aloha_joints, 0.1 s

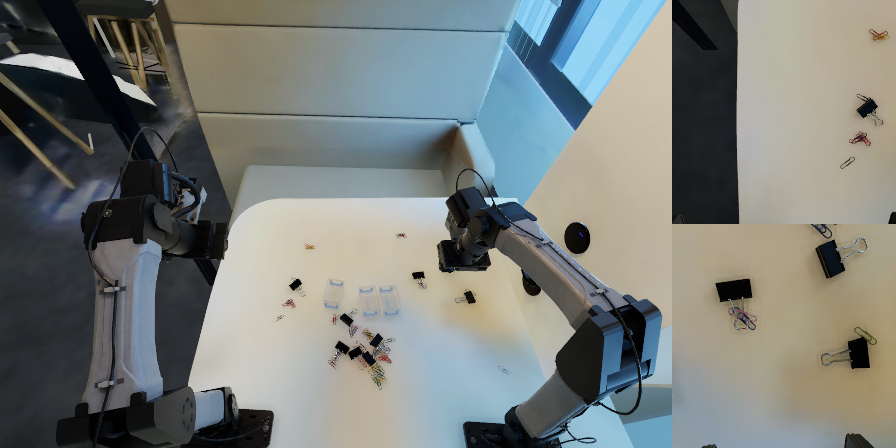R joints 20 99 89 -68 4 14, 346 -202 168, 22 0 -98, 8 -100 2, 55. L joints 13 77 98 -84 6 10, 276 357 316, 47 0 -88, 2 -100 1, 92. Camera -87 72 846, 63 2 -78, 5 -100 1
[0.233, 1.349, 1.719, -1.461, 0.110, 0.180, 1.00, 0.344, 1.726, 1.556, -1.193, 0.075, 0.249, 0.60]

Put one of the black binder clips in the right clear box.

[0.233, 1.349, 1.719, -1.461, 0.110, 0.180, 1.00, 0.373, 1.883, 1.653, -1.172, 0.050, 0.246, 0.59]
